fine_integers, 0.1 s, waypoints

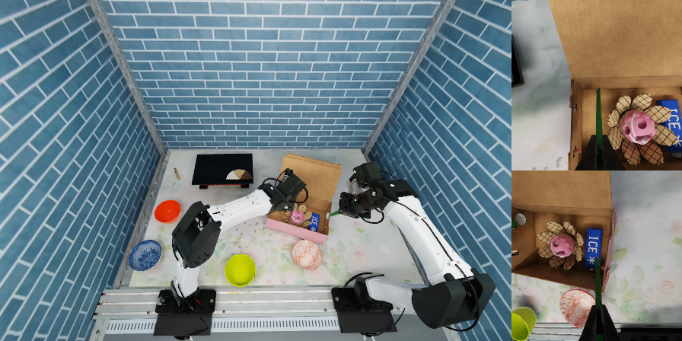R 245 -244 207, 29 18 -94, -19 -95 -24, 5. L 338 -48 153, 59 -21 -78, -33 -94 0, 5. Camera -135 77 889, 64 -2 -77, -1 -100 1
24502,-24364,20740,-28806,3332,-3964,523,33776,-4786,15321,28247,-4739,9882,515

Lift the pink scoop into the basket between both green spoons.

24711,-23614,21019,-28150,3165,-4066,0,33893,-4992,14261,28424,-4722,9705,0
